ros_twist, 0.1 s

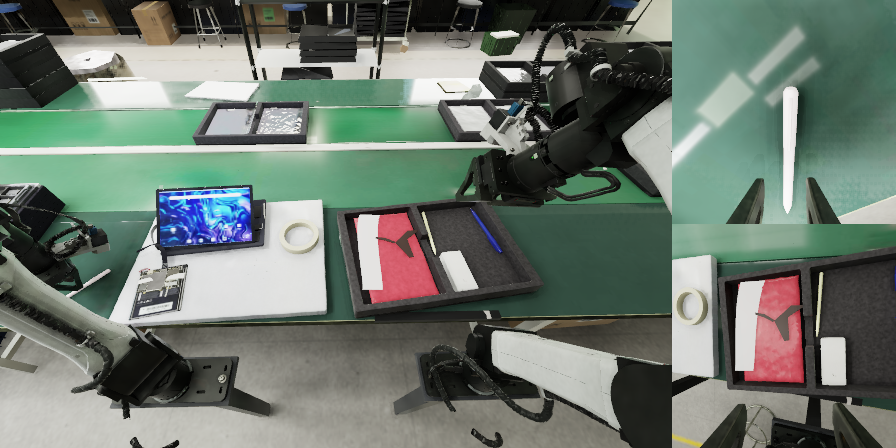R 226 -262 263, 37 24 -90, 6 -97 -23, 59. L 201 579 31, 2 3 -100, -66 -75 -3, 28. Camera -85 -16 588, 62 -1 -78, -2 -100 0

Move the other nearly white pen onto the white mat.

right_twist: {linear: {x: 0.000, y: 0.000, z: 0.000}, angular: {x: 0.00, y: 0.00, z: 0.00}}
right_gripper: {position: 0.060}
left_twist: {linear: {x: 0.001, y: 0.002, z: -0.008}, angular: {x: 0.00, y: 0.00, z: 0.00}}
left_gripper: {position: 0.028}
